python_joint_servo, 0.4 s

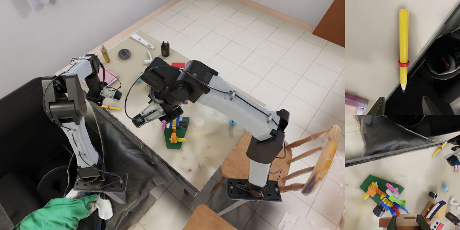R joints 67 107 126 -82 1 -67, 166 73 294, 18 40 -90, 69 60 41, 23. L joints 10 114 86 -61 -3 107, 369 381 59, 1 5 -100, -99 14 0, 43. Camera -189 0 857, 53 3 -85, 5 -100 -1
right.servo_j([1.164, 1.864, 2.193, -1.440, 0.009, -1.168])
right.gripper.move(0.023)
left.servo_j([0.170, 1.991, 1.501, -1.066, -0.047, 1.876])
left.gripper.move(0.043)

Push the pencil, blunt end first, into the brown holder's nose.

right.servo_j([1.178, 1.829, 2.191, -1.433, -0.034, -1.166])
right.gripper.move(0.000)
left.gripper.move(0.044)
